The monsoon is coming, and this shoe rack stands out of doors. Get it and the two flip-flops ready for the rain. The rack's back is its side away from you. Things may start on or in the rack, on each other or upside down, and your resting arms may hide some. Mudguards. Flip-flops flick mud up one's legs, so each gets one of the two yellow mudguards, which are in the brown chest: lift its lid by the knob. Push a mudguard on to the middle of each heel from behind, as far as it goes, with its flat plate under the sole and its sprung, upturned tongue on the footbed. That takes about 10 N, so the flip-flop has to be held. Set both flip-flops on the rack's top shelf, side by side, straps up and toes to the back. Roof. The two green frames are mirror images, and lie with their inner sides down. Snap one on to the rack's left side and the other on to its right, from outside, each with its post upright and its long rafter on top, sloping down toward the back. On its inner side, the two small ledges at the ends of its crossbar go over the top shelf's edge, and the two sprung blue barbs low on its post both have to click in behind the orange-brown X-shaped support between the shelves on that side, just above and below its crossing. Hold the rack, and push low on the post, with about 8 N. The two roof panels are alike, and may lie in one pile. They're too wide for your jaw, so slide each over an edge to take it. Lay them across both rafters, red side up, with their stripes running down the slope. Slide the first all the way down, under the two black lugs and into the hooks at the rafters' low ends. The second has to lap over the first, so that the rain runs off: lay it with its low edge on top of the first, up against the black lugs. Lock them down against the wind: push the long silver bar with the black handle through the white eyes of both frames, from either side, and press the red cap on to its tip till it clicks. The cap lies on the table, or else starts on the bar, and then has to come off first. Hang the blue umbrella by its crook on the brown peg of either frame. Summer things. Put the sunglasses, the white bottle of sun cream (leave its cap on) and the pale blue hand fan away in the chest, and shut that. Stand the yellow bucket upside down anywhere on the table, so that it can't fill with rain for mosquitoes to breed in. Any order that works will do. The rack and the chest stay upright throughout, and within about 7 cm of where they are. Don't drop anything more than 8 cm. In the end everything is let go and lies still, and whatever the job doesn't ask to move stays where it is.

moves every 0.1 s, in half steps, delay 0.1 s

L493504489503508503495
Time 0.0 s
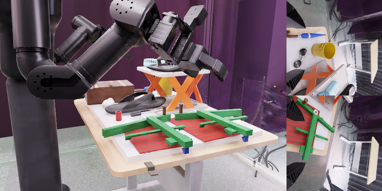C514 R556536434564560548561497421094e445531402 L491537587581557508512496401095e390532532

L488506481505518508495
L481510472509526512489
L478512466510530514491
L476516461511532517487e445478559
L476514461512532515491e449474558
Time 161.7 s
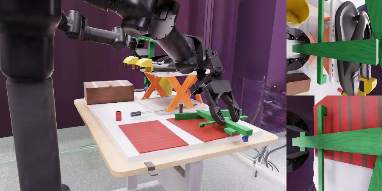C514 R575575444525580445591501542041e500489430 L511553570534565432410500456026e413494580

R500500500500502500460
R500498500500502500475
R499498502500500500475
R500498500500500500475
hold
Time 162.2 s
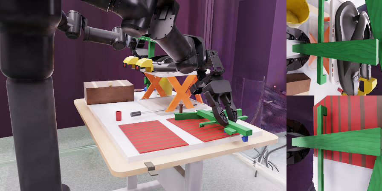C514 R575575444524580445591501541026e500488429 L511553570534565432410500456026e413494580

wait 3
R503468499
R503438499
R498434516513498505490
R487450536524496515490
R480466544531496520490
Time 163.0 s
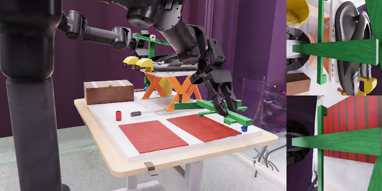C514 R573565446519586452591503542026e504482422 L511553570534565432410500456026e413494580

R481478546531496520490
R479486546531496520490
R478488547533496521490
R479490546535498521490
R480492544535498521490
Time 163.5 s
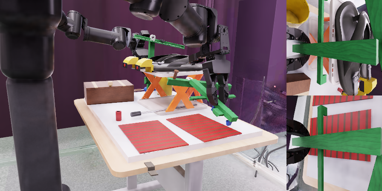C514 R566561458502598480588508547026e506478413 L511553570534565432410500456026e413494580

R480492544534498519490
R480490544534500519490
R477490545536500519490
R480490542536502517490
R480490542534502517490
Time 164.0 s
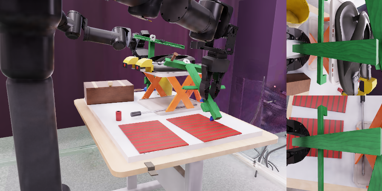C514 R560559470484598511586509551026e506479409 L511553570534565432410500456026e413494580

R480490544534504517490
R480488544537506516490
R480488542537506516490
R480488542536506513490
R481488540534508512490
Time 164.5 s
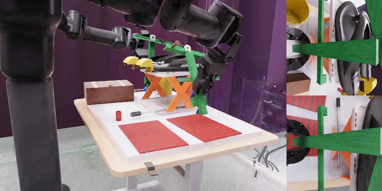C514 R554556482471586542587504550026e504484406 L511553570534565432410500456026e413494580

R487492523521504508490
R491492520519504507490
R490488526521504508490
R491494520519504507490
R492494521515504505490
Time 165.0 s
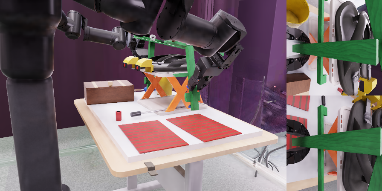C514 R551554488467574559588502547026e502488404 L511553570534565432410500456026e413494580

R496496511509502503490
R496494511508502501490
R495494513509502503490
R495494513511502504490
R495494513511502504490
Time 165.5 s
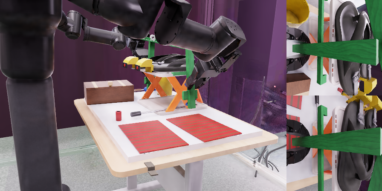C514 R549553491466568565589501546026e501490404 L511553570534565432410500456026e413494580

R495494513509502503490
R498494510506502502490
R500496506
R501496504
R501496503
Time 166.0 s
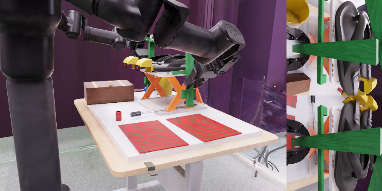C514 R548553492465565568589501545026e500492404 L511553570534565432410500456026e413494580

R501496503
R501496503
R501498503
hold
R501496503
R501496503
R501496503
R504498501
R502498501
R501496503
R501496503
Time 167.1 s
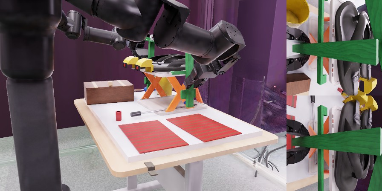C514 R548553492465565568589501545026e500492404 L511553570534565432410500456026e412494580

R502496501
R502496501
R495496509 L503496486498500499490
R487496517503502499490 L505494474
R486496520501500498490 L506494477502500501490
R489496517497500497490 L506496483504500501490
R491494518495500496490 L507498486506500502490
R491494518495498496490 L507496486508500503490
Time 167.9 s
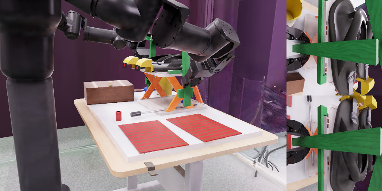C514 R545552497467567567590500544026e500492403 L513552564533566433410500456026e412494580

R495498513 L505498491
R498500510 L504502495
R501508504 L502510501
R501514503 L502514501
R499512504504502501490 L501514498496500499490
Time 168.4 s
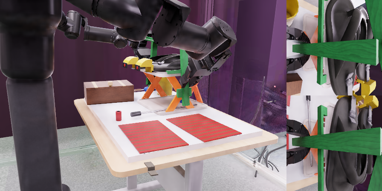C514 R545554498467568565589500545026e500492404 L514553563533568434410500456026e412494580

R499508504508500503490 L501510498492500497490
R496504505512500507490 L499508496489500496490
R495504507516500510490 L499506496485500495490
R497504508514500507490 L501504492485500495490
R497500509511500506490 L502502490489500494490
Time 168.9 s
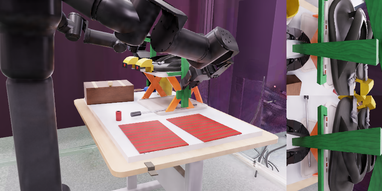C514 R545555498465560572590500545026e499494407 L514554563536559428411500455026e414497578

R493496512508500503490 L505498487493502495490
R491496518 L506498483
R491494518 L507496481
R491494518 L506496483
R491496518 L505500485
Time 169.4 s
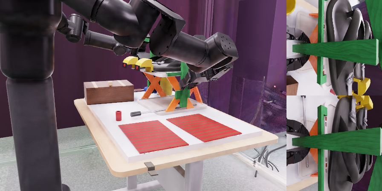C514 R544555500464558573590500544026e498496408 L515554560536557426410500456026e415498576

R491498518 L505500485
R493498514 L505500487
R494498511 L504500489
R494498511 L502500490
R494498511 L502500490
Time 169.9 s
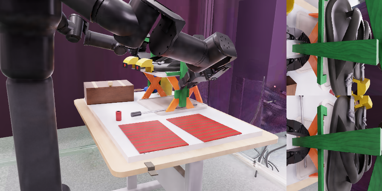C514 R544555501464558573590500544026e498496409 L515554560537557426411500455026e415498576

R494498511 L504500489
R495498509 L504500489
R495498509 L502500490
R494498511 L502500490
R494498511 L502498488
R494498511 L502498488
R494498511 L502498490
R494498511 L502498490
R495498509 L502498488
R498498506 L502500494500500500490
R499498502 L500500500
R499498502500500500523 L501500498500500500523
R499498502500500500523 L501500498500500500523
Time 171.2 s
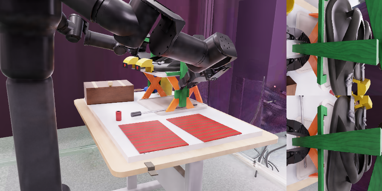C514 R543555501464558573590500544027e498496409 L515554560537557426411500455027e414498576

R499498502500500500520 L501500498500500500520
R502500501500502500508 L500502500500500500508
hold
hold
hold
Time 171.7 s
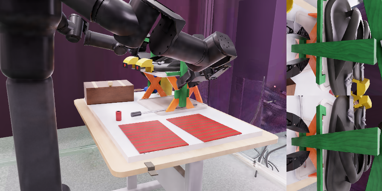C514 R544555502464557574590499544047e498495407 L515554559537557426410500455047e414498577

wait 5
R508486479501498498500 L490486522503500499500
R517472459 L478470543503502497500
R514478450500490489500 L481476546514508490500
R502490454501480481500 L491490535523512485500
R494508459500474477516 L494502523526516482500
R491516461499474474516 L494510521528516481500
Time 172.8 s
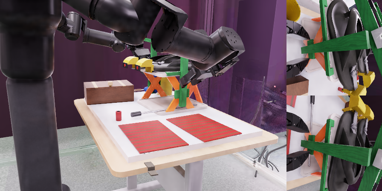C514 R545552490462561569583489555050e499493403 L512551568536563432408515465047e412495579

R488518462498474476524 L496512518528516481500
R488516462498474476517 L496510518528516481500
R490518462498476476511 L497510520528516481500
R490516462499474474500 L497510520528516481500
R490516462497474473500 L497510520528516482500
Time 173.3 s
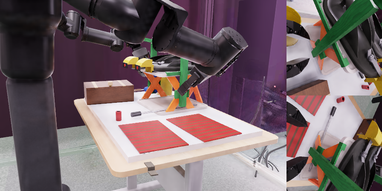C514 R541556481462571559562472573074e499493401 L511555572540573444409539486047e411494581

R492516465496476475500 L495510519528516482500
R489516466496474475500 L497510520528518481500
R489516466496474475500 L494512521528518482500
R491516467494474476500 L496512524528518482500
R490516469492474476500 L495512526528520482500
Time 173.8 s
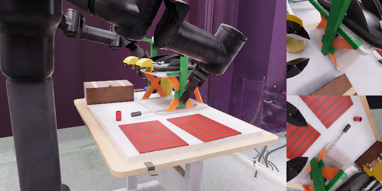C514 R539561471467581548536464586074e499491397 L510558577545579458417554513047e410491582

R489514472493476474500e495498473 L494512528527520484500
R489514471491476473500e493500468 L495512532527520484500
R489514477492476476500 L495514532527520484500
R489514477490476475500 L494514534527520484500e495496502
R489516477488476474500 L493514536528522487500
